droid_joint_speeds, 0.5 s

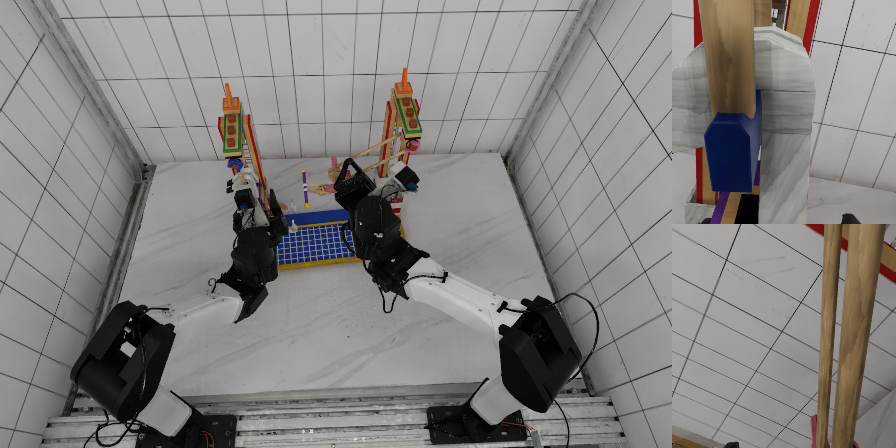R joints 41 91 66 26 36 60, 433 -60 327, 100 9 0, 5 -50 -86, 47. L joints -33 92 46 47 -39 -9, 434 144 242, 100 9 1, 9 -98 17, 53. Camera -99 -2 933, 55 -2 -83, -4 -100 0

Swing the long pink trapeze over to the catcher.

[0.00, 0.00, 0.00, 0.00, 0.00, 0.00, 0.49, -0.10, 0.08, 0.17, -0.09, -0.12, -0.37, 0.43]
